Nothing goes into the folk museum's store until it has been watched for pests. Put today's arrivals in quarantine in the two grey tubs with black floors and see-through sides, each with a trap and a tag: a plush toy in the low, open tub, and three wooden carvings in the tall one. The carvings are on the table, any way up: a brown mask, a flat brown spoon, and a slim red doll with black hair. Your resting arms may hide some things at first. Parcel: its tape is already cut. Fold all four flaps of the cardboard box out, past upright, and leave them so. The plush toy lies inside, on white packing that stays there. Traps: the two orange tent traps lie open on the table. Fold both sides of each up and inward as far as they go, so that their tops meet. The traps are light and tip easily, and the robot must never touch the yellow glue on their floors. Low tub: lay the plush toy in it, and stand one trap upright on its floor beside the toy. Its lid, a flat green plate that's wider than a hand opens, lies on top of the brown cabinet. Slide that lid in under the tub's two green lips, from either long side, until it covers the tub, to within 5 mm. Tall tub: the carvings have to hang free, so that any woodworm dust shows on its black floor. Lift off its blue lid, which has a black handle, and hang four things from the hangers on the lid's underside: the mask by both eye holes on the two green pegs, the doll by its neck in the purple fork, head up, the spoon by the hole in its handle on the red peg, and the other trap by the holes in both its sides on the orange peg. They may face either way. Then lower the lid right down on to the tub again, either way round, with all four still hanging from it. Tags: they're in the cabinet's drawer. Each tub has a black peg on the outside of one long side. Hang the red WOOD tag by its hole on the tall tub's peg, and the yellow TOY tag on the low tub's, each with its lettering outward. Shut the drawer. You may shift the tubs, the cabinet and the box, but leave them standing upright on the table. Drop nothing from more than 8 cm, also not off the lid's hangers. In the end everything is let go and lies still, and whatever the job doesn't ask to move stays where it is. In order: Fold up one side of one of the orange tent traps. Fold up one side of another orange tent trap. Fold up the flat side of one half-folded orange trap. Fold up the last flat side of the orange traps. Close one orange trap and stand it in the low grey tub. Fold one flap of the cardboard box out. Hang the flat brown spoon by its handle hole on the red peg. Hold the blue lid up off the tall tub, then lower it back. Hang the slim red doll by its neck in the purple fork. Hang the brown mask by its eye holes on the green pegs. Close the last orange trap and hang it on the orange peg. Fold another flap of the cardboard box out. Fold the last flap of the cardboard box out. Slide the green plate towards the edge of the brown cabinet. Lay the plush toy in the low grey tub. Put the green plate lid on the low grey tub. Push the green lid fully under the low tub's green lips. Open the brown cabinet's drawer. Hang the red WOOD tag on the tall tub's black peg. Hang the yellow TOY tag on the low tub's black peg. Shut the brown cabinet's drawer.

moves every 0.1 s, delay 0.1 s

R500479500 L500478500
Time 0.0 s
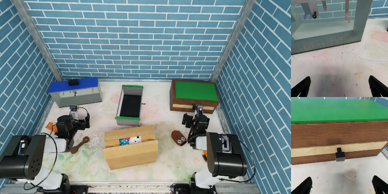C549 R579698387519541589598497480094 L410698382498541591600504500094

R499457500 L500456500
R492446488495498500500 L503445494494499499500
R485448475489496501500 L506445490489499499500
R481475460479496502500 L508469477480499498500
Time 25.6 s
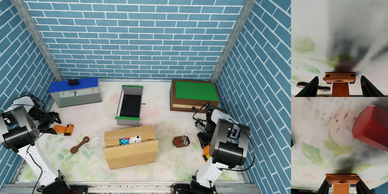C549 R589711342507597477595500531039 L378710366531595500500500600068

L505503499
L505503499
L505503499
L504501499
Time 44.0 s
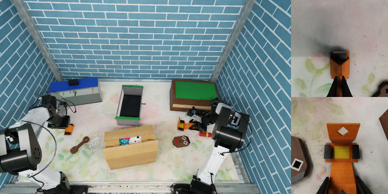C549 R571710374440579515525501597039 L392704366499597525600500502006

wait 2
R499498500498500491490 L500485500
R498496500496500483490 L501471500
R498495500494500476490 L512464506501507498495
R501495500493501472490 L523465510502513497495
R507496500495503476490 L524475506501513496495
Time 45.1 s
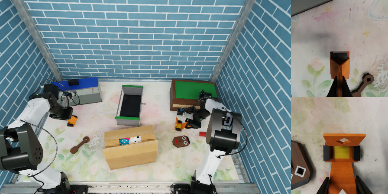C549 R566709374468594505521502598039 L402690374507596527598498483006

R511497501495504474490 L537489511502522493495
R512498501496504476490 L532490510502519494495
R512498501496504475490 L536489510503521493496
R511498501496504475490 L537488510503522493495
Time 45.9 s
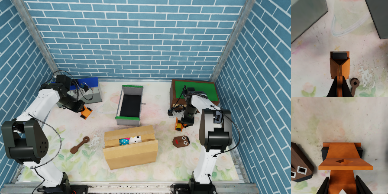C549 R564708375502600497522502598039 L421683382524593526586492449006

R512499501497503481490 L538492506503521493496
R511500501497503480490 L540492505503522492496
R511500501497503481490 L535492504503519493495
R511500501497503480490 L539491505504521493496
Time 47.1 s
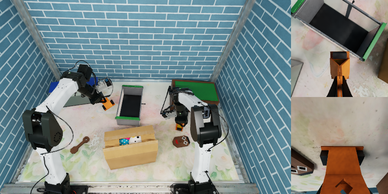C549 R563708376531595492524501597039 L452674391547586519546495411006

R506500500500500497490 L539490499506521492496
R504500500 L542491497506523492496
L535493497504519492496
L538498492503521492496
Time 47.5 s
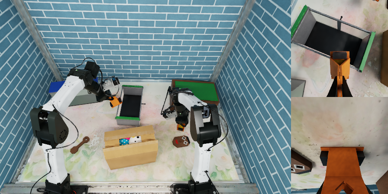C549 R565708376533594491525500597039 L461671393553583517531499405006

L536501489502520493496
L536502490502520493496
L533503488501518493496
L527503488500516493496
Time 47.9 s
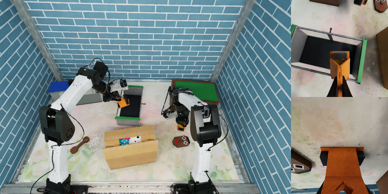C549 R565708376533594491525500597039 L471672391558581509515501401006

L521503489500513494496
L518502490500511494496
L517501491499510495496
L516500492499509495496
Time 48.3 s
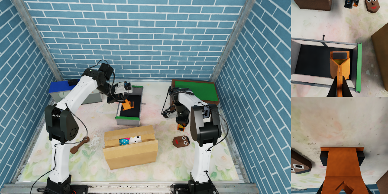C549 R565708376533594491525500597039 L477674389559580503504501400006

L515501493499509495496
L514502491499508495496
L513502491498508494496
L511500492498507494496
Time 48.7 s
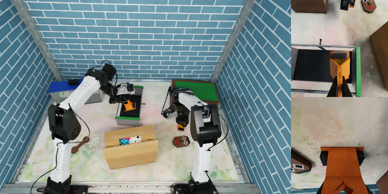C549 R565708376533594491525500597039 L480675388560580501499502400006

L509500494498506495496
L507499495498504495496
L507498495499504495496
L506498495499504495496
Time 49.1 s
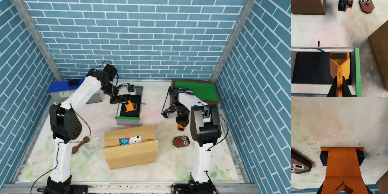C549 R565708376533594491525500597039 L481675388560580499497501400006

L506498495499504495496
L505499495499503496496
L504500496499502497496
L502501497
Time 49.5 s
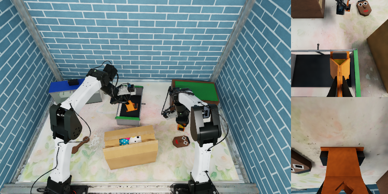C549 R565708376533594491525500597039 L482675387563578497494501400006

hold
hold
hold
hold
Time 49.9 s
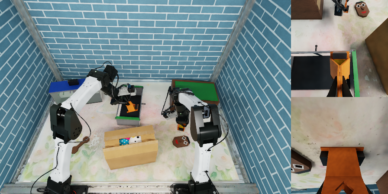C549 R565708376534594491525500597039 L482675386564577496494500400006

hold
L499498501
L499498500
L499498500
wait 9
R500499500500500500531 L498510501501499507496
R500499500500500500531 L496522501501499514496
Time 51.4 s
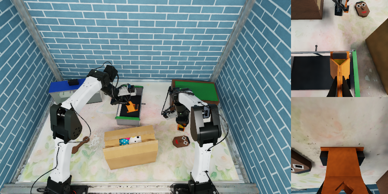C549 R565708376534594491525500597040 L482675386564577496494500400006

R500499500500500500527 L495532501502498520496
R499498502 L494540500502498524496
R496483503 L492545501500497524496
R492469504 L490549502499497524496
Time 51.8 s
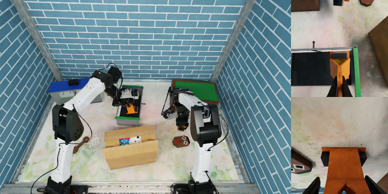C549 R565708375534594491525501597068 L483680385550586500492504400006

R493469504 L490543504498496518496
R490464498501501502460 L490541503498496516496
R489461489499501503460 L491537502498497513496
R487452486500501504460 L494536502499497512496
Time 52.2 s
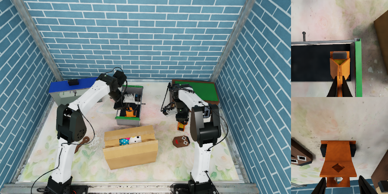C549 R564701377533594492524500597039 L481687385539592500493503400006

R488457490502501504471 L496531502499498510496
R482461484503501507481 L496532502499498510496
R476466478502501510500 L496531502499498510496
R469466474503500513500 L496535501498498511496
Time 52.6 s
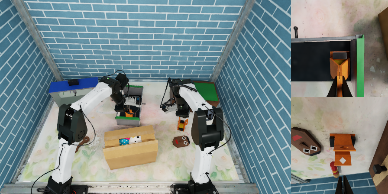C549 R560690375529596494523499597000 L481691384534594501493504400006

R474472478503501511500 L496533501498498510496
R470477478502500512500 L496531502498498509496
R466483477501500513500 L495529502498497508496
R459484475501500515500 L495527502498497507496
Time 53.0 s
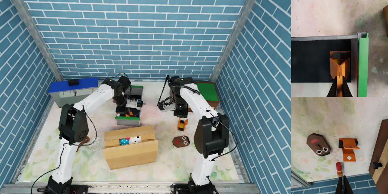C549 R551681368518598499520497598000 L481696384529596502493504400006

R466486479501500513500 L496526501498498506496
R466483480502501514500 L497525501498498505496
R465482479502501515500 L497524501498498505496
R460480476502500516500 L497524501498498505496
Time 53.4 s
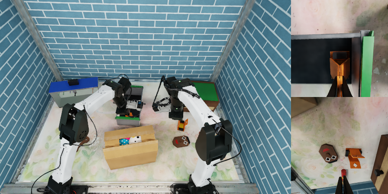C549 R541677363506600502518497598000 L481698384528596502493504400006

R466482480502500514500 L497522502498498505496
R468480479502500515500 L497521501498499505496
R468479477501500516500 L497520501498499505496
R464475474502499518500 L496520501497499505496
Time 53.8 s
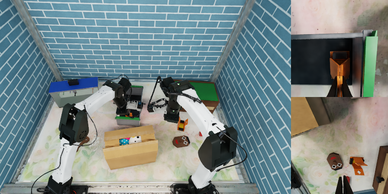C549 R533672357495600504515496599000 L481699384528596502493504400006

R469478478501500516500 L496520500497499505496
R469478477501499516500 L496519500497499505496
R467479476500499517500 L497516500498499504496
R463477473501497519500 L498508500499499503496
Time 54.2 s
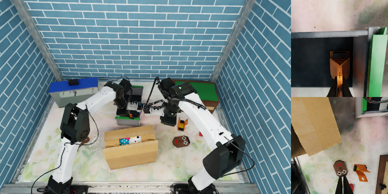C549 R524665349481598506512496599000 L480703384525597500494502400006

R469480479501499517500
R467479480501498518500
R464480479500497519500
R460480477499496519500
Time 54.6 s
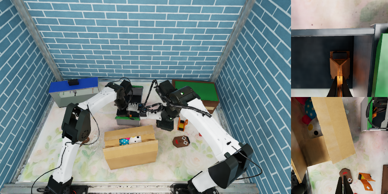C549 R517661342470595506509497600000 L480704384524597500494502400006

R467481482499497517500
R471481485499498516500
R474483487499498515500
R475484487499498514500
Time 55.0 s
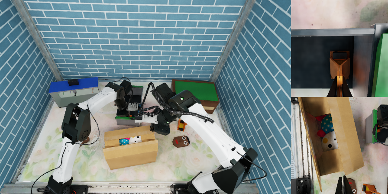C549 R509657335458591502504499600000 L480704384523597500494502400006

R476484488499498514500
R479485491499498513500
R481486493500499511500
R482486494500499511500
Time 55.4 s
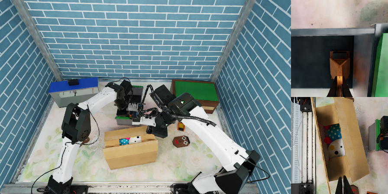C549 R506655332453588500501500600000 L480704384523597500494501400006

R482487493500499510500
R483487494500499510500
R483487494500498510500
R485488496500499509500
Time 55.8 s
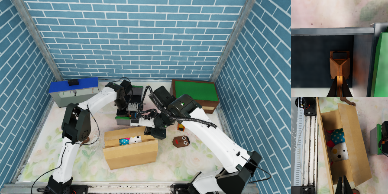C549 R504654330449586499500501600000 L480704384523597500494501400006

R487489498500499508500
R489489499500500508500
R490490499500500507500
R490490500500500507500
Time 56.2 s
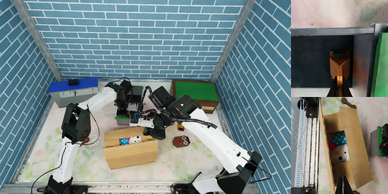C549 R503653329448586498499501600000 L480704384523597500494501400006

R490490500500500507500
R491491500501500506500
R494493500501500504500
R496495500
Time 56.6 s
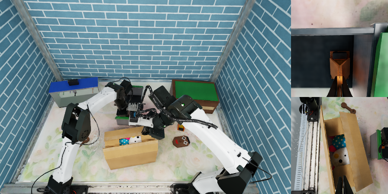C549 R501651329444583499499501600000 L480704384523597500494501400006

R498498500
hold
hold
hold
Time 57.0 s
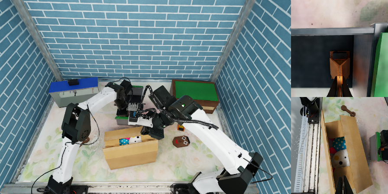C549 R500651329443582499499501600000 L480704384523597500494501400006

hold
R497505501 L500500500500500499514
R494511502 L500500500500500499512
R492517502 L500501500500500499509
R491523502 L500500500
R491523503
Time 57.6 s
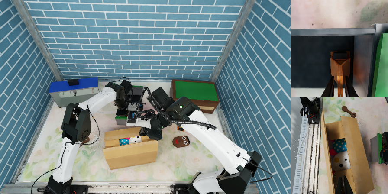C549 R498654328443582497498502600000 L480704385523597501494502400017

R490521505
R494515506
R497510506502502499500
R500510505502502499500
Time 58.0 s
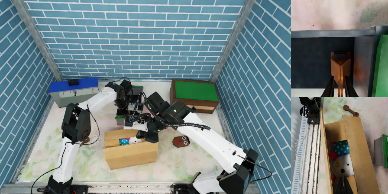C549 R495658328442581497497502600000 L480704385524597501494502400017

R502514502502502498500
R504517500501502498500
R504515499502501498500
R504513500503502498500
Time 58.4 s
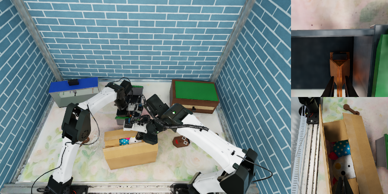C549 R495662327442581496498503600000 L480704384524597500494501400017

R503513499503502498500
R504511496502502498500
R505507494502502498500
R507504490502502498500
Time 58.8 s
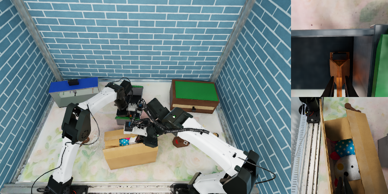C549 R495663325441581497497502600000 L480704384524597500494501400017

R508503486502502497500
R509504481502502497500
R510506477501503497500
R511510477501504496500
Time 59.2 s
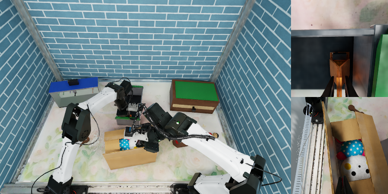C549 R496662319441580496496501600000 L480704384524597500494501400017

R511511481501504496500
R509512487501505496500
R507511495501505497500
R505512499502505497500
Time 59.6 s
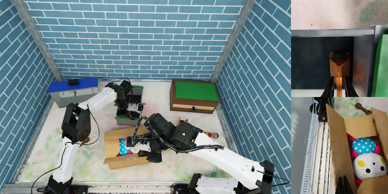C549 R498664309441581495495502600000 L480704384524597500494501400017

R504513501502504497500
R503513500502503497500
R503513500502503498500
R503512500503503498500
